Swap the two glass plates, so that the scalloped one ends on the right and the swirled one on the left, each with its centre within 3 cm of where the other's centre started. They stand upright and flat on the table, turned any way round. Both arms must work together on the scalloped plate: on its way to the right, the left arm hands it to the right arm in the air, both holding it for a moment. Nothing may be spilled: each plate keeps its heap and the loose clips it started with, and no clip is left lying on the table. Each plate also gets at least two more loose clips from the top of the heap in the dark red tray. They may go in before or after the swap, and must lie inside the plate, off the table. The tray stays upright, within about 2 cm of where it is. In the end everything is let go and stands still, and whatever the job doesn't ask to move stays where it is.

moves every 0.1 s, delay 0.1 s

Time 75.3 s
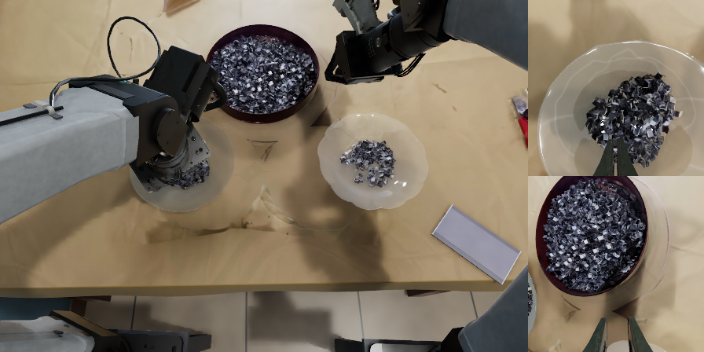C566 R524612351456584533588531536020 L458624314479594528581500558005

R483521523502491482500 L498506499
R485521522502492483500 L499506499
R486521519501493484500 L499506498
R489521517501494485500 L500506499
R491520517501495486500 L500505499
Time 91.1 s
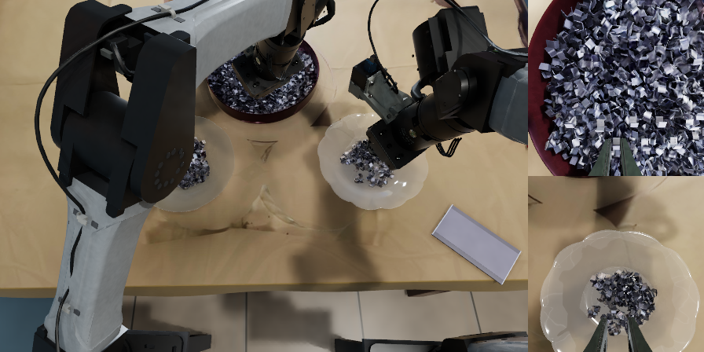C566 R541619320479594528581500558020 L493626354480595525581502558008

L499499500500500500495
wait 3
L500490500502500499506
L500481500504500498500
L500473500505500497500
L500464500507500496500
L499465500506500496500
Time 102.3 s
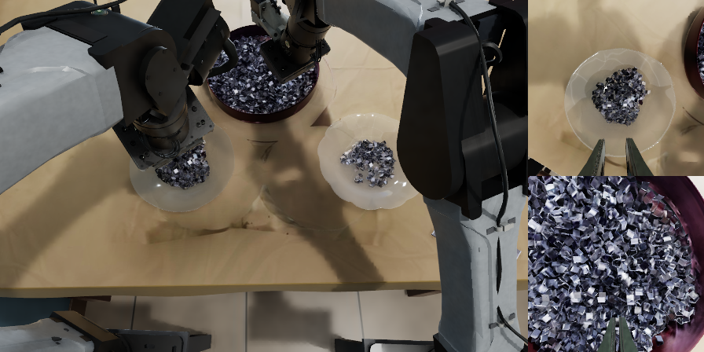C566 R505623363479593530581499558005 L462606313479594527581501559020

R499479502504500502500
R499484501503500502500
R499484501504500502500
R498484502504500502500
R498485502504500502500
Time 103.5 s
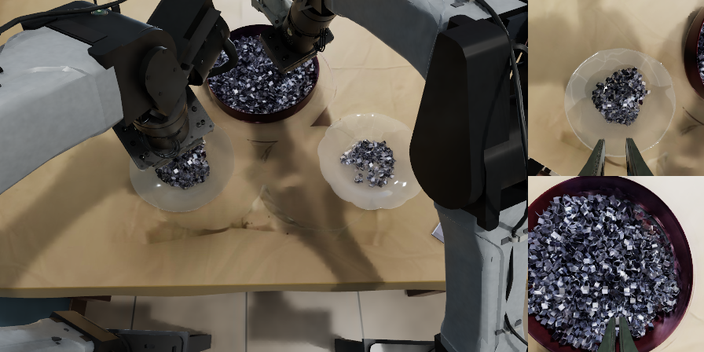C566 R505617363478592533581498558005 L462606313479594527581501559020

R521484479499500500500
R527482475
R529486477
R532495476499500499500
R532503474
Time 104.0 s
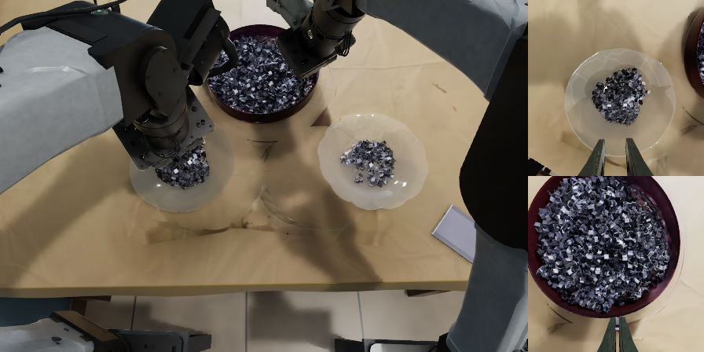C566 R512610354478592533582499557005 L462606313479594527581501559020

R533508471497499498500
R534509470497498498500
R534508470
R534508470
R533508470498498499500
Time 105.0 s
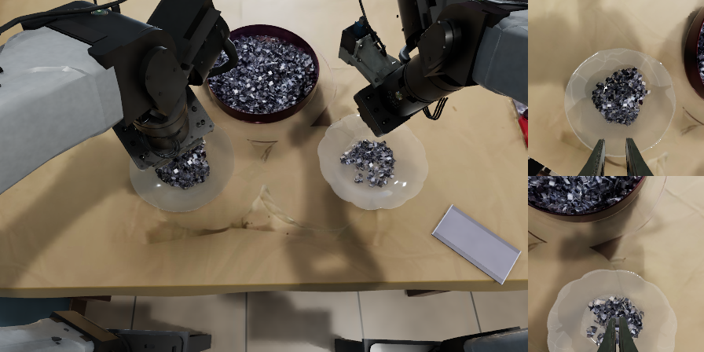C566 R538614329480593531583499556005 L462606313479594527581501559020

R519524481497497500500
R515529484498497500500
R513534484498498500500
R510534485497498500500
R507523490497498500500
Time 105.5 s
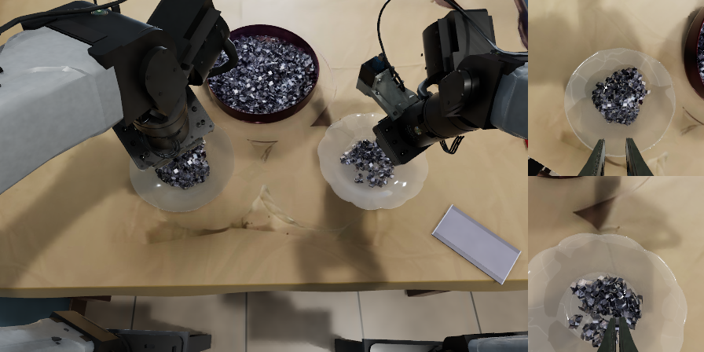C566 R545623323480593531582499557005 L462606313480594527581501559020

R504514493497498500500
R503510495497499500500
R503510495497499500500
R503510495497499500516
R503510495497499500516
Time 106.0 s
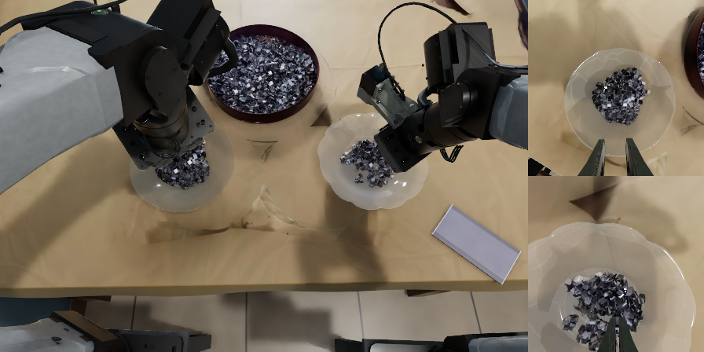C566 R546625322479593531582499558008 L462606313480594527581501559020

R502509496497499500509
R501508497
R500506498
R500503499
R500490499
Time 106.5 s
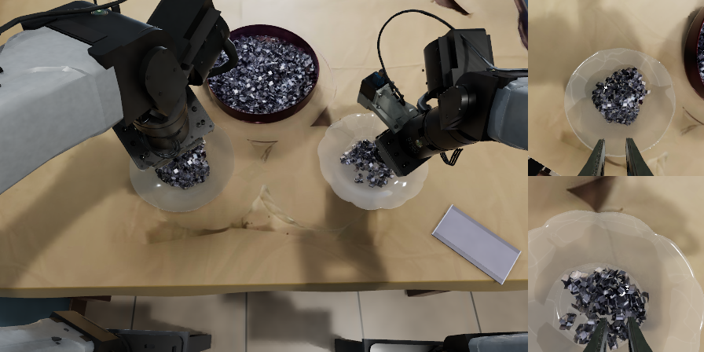C566 R546627321479594528581500559020 L462606313480594527581501559020

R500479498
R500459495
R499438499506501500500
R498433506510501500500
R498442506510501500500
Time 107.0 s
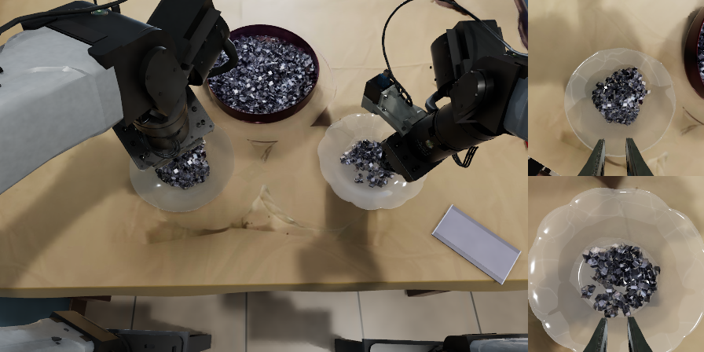C566 R547619315479595521581504558020 L462606313480594527581501559020

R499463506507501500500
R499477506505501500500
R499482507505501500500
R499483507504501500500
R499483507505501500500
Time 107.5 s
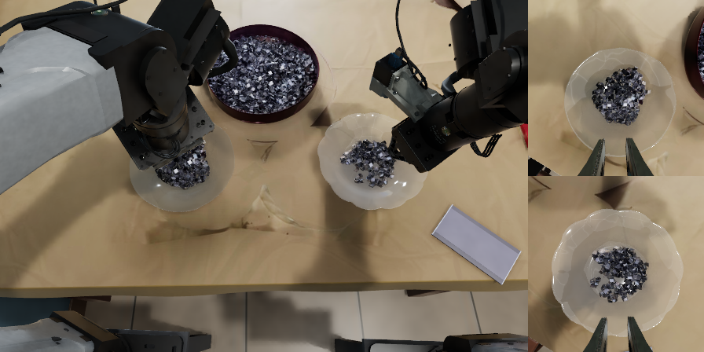C566 R547611315479595524581503559020 L462606313480594526581501559020

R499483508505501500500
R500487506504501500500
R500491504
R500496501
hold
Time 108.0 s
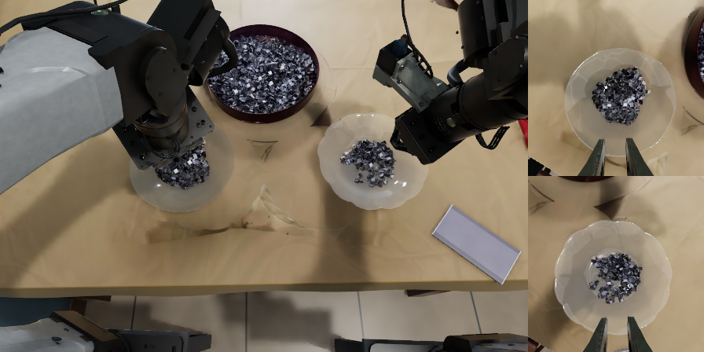C566 R546607317479594528581501558020 L462606313480594526581501559020

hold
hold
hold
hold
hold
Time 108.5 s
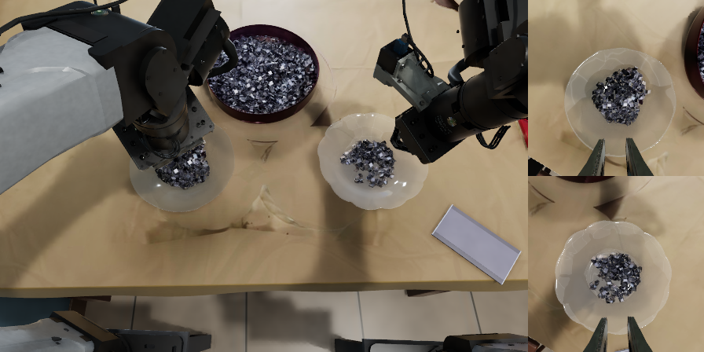C566 R546607317479594528582501558020 L462606313480594526581501559020

hold
hold
hold
hold
hold
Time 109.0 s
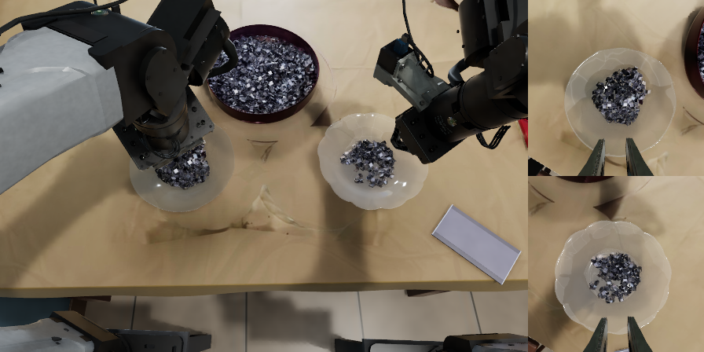C566 R547607317479594528582501558020 L462606313480594526581501559020

hold
hold
hold
hold
hold
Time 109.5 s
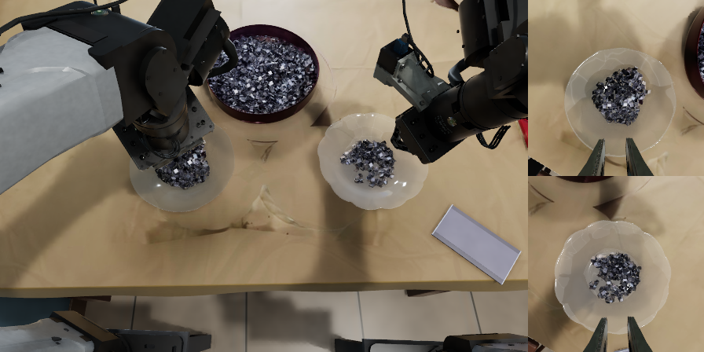C566 R547607317479594528582501558020 L462606313480594526581501559020

done
